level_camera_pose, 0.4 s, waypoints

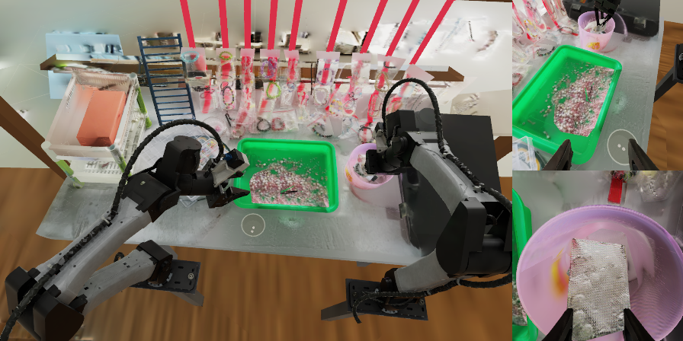R 367 768 439, 1 95 30, 100 0 -1, 43. L -22 662 329, 81 53 25, 31 -2 -95, 51. Camera 871, 2 87 48, 100 -2 0
R592692360501595530600500499043 L494666332581553525531498405051

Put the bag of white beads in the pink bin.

R592692360500595530600500499060 L494666332581553526531499405052
